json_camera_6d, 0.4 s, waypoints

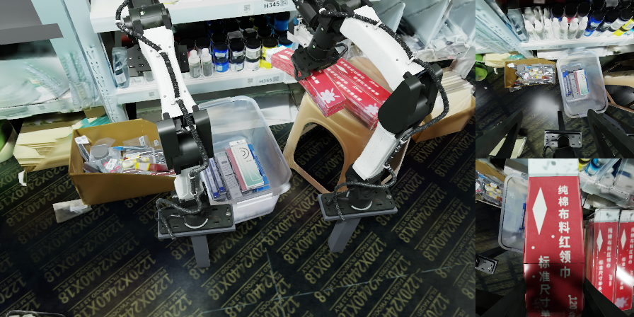R 186 -231 1020, -14 36 92, 85 -43 30, 56. L -194 -224 963, -8 15 99, 99 -11 9, 94. Camera 1250, 0 -60 -80
{"right": {"position": [0.186, -0.231, 1.020], "rotation": [-0.502, -0.830, 0.245, 0.854, -0.429, 0.295], "gripper": 0.056}, "left": {"position": [-0.194, -0.224, 0.963], "rotation": [-0.121, -0.983, 0.139, 0.990, -0.109, 0.094], "gripper": 0.094}}

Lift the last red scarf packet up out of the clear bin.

{"right": {"position": [0.194, -0.227, 0.993], "rotation": [-0.523, -0.827, 0.205, 0.831, -0.443, 0.336], "gripper": 0.050}, "left": {"position": [-0.194, -0.224, 0.963], "rotation": [-0.121, -0.983, 0.139, 0.990, -0.109, 0.094], "gripper": 0.094}}
